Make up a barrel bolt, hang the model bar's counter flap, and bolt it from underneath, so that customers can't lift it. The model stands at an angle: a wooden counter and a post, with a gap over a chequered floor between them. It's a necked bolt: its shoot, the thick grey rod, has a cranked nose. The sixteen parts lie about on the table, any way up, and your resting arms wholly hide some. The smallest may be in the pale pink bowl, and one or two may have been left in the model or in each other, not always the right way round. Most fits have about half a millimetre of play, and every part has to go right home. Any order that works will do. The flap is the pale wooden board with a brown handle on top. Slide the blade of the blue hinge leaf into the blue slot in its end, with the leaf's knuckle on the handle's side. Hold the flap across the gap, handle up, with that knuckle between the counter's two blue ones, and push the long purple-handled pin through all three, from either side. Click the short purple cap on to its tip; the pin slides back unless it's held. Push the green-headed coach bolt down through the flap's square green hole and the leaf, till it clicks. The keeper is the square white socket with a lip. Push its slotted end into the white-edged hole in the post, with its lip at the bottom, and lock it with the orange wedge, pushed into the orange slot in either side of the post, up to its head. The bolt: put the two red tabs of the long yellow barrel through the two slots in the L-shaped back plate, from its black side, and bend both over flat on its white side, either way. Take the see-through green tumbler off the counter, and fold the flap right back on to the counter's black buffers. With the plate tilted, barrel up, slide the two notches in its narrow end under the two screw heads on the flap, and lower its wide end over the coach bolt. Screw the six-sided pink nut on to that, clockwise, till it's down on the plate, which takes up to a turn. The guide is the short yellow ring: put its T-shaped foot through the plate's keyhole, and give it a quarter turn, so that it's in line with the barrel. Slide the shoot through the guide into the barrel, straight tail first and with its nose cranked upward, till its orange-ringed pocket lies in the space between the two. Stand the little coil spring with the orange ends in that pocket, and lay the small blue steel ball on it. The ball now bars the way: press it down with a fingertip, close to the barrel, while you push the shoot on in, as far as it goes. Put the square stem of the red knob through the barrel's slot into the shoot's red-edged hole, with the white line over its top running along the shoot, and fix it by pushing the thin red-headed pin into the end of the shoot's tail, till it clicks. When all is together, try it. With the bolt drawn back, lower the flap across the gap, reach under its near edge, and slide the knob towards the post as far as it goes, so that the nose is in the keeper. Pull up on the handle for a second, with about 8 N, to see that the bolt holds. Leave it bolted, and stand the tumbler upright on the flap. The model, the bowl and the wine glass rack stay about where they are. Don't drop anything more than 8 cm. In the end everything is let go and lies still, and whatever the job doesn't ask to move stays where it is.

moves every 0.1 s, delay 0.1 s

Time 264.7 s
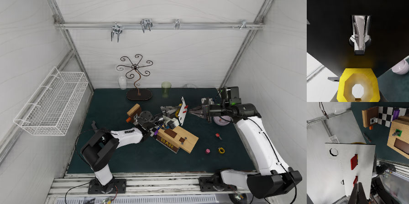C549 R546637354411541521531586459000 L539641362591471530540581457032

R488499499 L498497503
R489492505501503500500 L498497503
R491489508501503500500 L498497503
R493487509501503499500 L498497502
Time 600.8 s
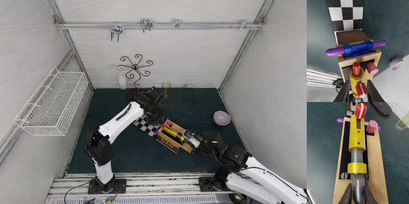C549 R549678336452566557556472578018 L513673357538592510554469578026

R498499502
R498499502
R498499501
R498498502
R498499502
R498499502
R498498501
R498498501
R498498502
R498499502
R498499502
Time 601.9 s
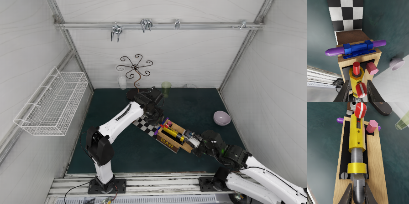C549 R549678336453567557556472578018 L513673357538592510554469578026

R498499502
R498499502
R498498502
R499499501500500500514 L504482496509511501507
R500500500500500500514 L507464492518521503507
R500500499500500500509 L511455490527531504500
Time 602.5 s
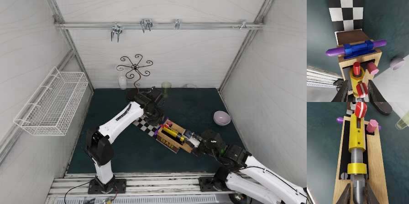C549 R549678336453568557556473578027 L513672357538592511556468576031

R501497499 L513453488533536505500
R501497499 L510461486536538507500
R501497499 L509465488538538508500
R506490494 L510471491539538508500
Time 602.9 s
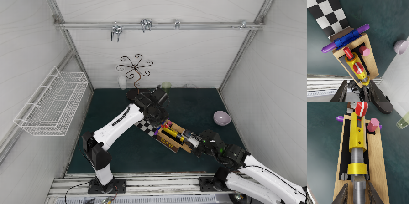C549 R549679336454568557556473578031 L516663352538590522579456543033

R510484488 L512475494540538509500
R514479488500501501500 L515477496541537509500
R516474491500503502500 L517476496543536509500
R518474511497509502500 L518475497544535509500
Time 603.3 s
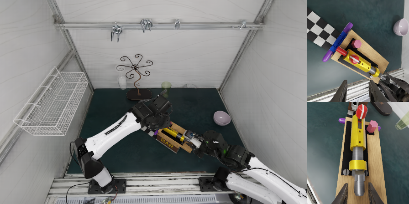C549 R551674334452567557555472578031 L518660347539585535592460496033

R520477528494513502500 L519474497545534508500
R520482545491517503500 L520474498546533508500
R515485550491516504500 L521475497547532509500
R511490553492515506500 L522476497548530509500
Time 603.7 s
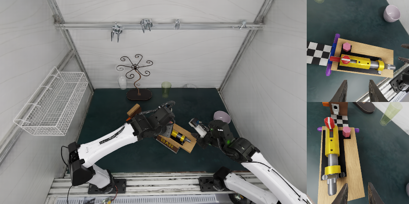C549 R558667346463569562570477567031 L521660343543576549586482452033

R509490556494515508500 L523476496549528509500
R510495559495517510500 L523477495550526510500
R511496560496519511500 L524476495550524509500
R511502560497520511500 L525477494551522509500
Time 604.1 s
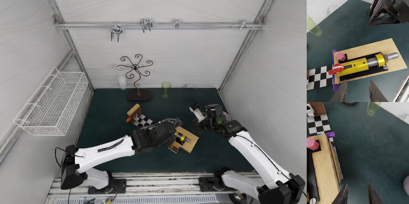C549 R562669365473575560582485555031 L525664339549562561565520427033

R511507560497520510500 L524478493551520509500
R511515558497520509500 L525480491552517510500
R512519557497520509500 L525481489552515509500
R509510539500514507500 L525485488552512510500
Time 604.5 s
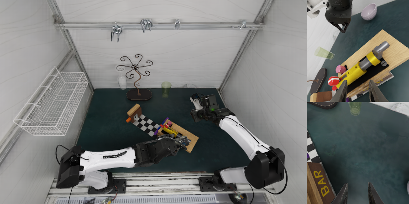C549 R564676384480578559592494538031 L530669335556544570537562431033

R507499522502509505500 L526493487551510511500
R504489509504505503500 L526504486550506512500
R503487506503504503500 L524509484549504511500
R504488504503503502500 L521515485543501507500
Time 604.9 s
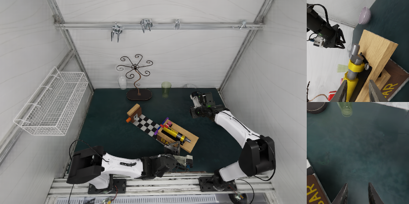C549 R565681390482579559595498531031 L537680330559525577508593464033

R504489503502503502500 L517517486537499502500
R504492502 L511497492525498494500
R503494500 L505477496515498489500
R501496499 L502460499508498484500
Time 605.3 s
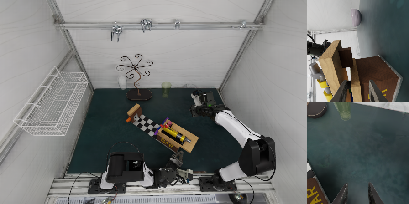C549 R566679391482577561596499528031 L542696326559512580487599495033

R501498498 L502463498505499485500
R501498498 L502472497503500488500
R501499498 L502477497502500490500
L502481497501500492500
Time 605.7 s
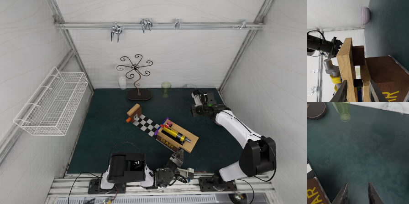C549 R566678391482577562596500528031 L542690327559504581494600500033

L502486497500500493500
L502489498500500495500
L502493499500500497500
L501497500
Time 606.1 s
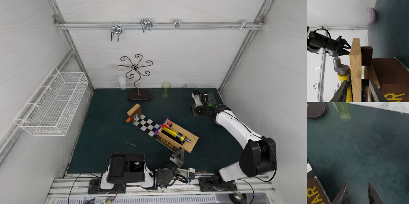C549 R566678391482577561596500528031 L542687326559499581500600501033

hold
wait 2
L503501504
L505500509499499500500
L508501512
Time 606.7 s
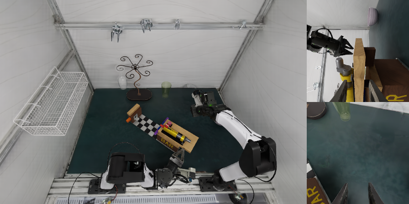C549 R566678391483577561596500528031 L543685326558498581502600501033

L509504514
L509508516
L510511516499500503500
L510513515499500504500
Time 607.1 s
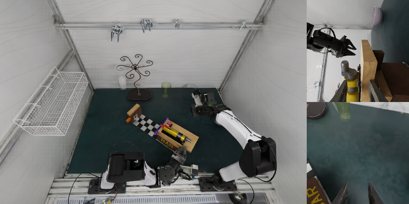C549 R566678391483577561596500528031 L545682329557496582505600501033

L510514516499500504500
L508514515499500504500
L508514514499500504500
L508515514499501504500
